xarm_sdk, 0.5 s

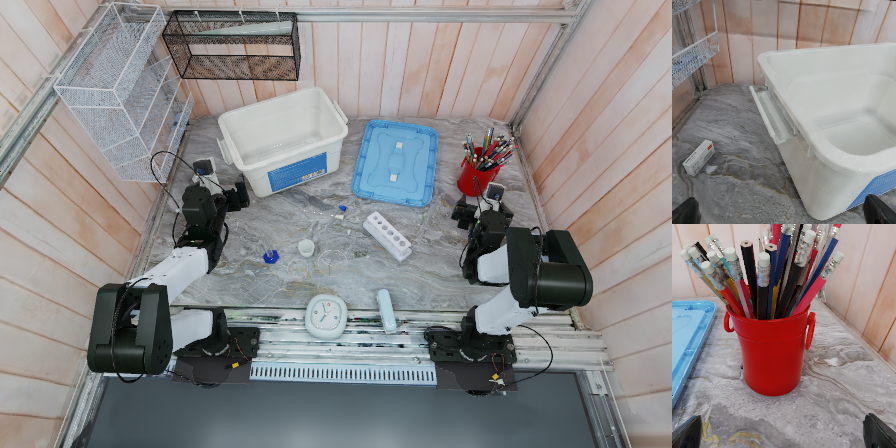R 355 -367 100, 93 -28 -21, -29 -96 2, 92. L 362 312 173, 97 6 -22, 8 -99 8, 92. Camera -193 0 880, 52 3 -86, 2 -100 -1
right.set_servo_cartesian([354.6, -366.7, 100.3, 175.4, -77.7, -12.3])
right.set_gripper_position(850)
left.set_servo_cartesian([362.0, 311.9, 172.6, 160.6, -76.7, 23.4])
left.set_gripper_position(850)

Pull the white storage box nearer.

left.set_servo_cartesian([366.3, 306.9, 210.5, 176.4, -50.0, 21.4])
left.set_gripper_position(522)
